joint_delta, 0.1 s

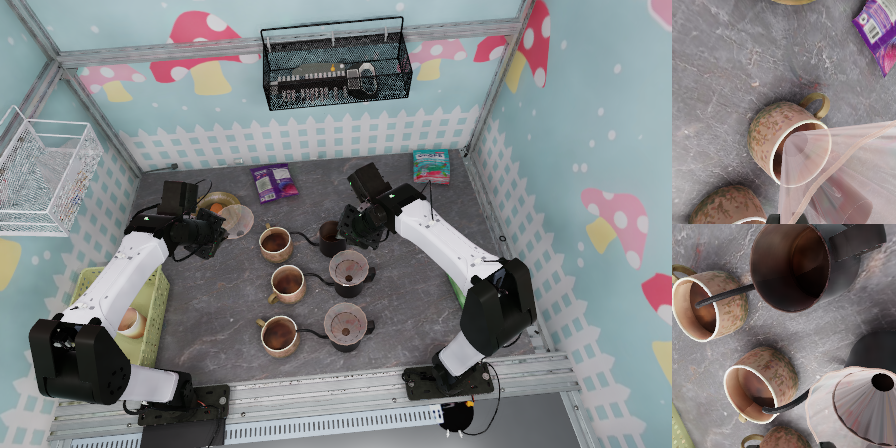R joints 27 90 79 -53 -16 54, 311 -93 188, 24 43 -87, -33 -80 -49, 28. L joints -12 84 69 -44 10 -71, 353 203 177, 45 -27 -85, 70 -48 53, 6. Camera -137 -48 933, 55 -3 -84, -8 -100 -2

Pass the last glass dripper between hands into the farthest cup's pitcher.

R517559585450510520501 L471549548473522541494
